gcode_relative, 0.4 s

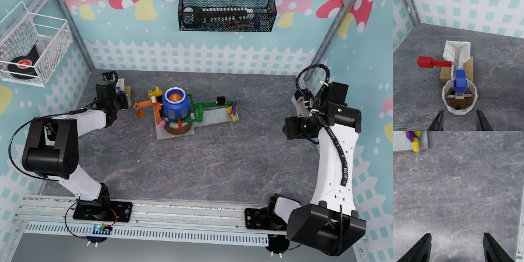R 238 -336 230, 48 7 -87, 14 -99 0, 54. L 440 329 126, 84 19 -51, 23 -97 2, 32. Camera -198 -32 845, 56 2 -83, 5 -100 1

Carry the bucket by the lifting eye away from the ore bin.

T1 G91 G1 X0.0 Y0.0 Z0.0 A0.0 B0.0 C0.0 S55.0
T2 G91 G1 X-0.1 Y0.2 Z0.3 A0.3 B0.1 C0.2 S31.8
